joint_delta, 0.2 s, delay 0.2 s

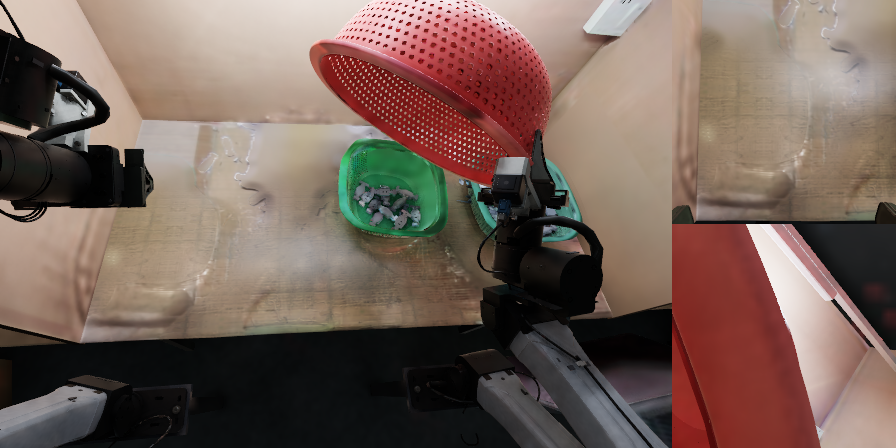R joints 6 47 23 57 9 -51, 290 -305 408, 84 -7 54, -43 -68 59, 20. L joints -16 77 100 -84 -7 -15, 274 253 325, 49 -2 -87, 1 -100 2, 92. Camera 8 13 706, 46 -13 -88, -7 -99 11

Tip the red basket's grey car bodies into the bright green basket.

R573495568392580601480
